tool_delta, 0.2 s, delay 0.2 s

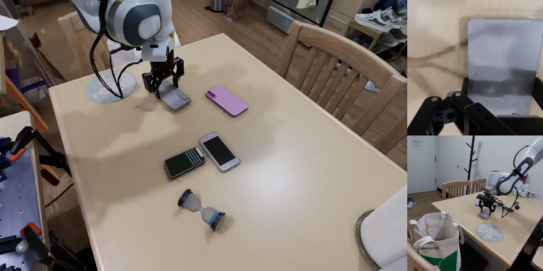R -128 519 610, -1 100 0, 74 1 68, 75. Camera 533, 0 78 63, 100 1 0

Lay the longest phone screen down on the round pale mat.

R562459470500499500460
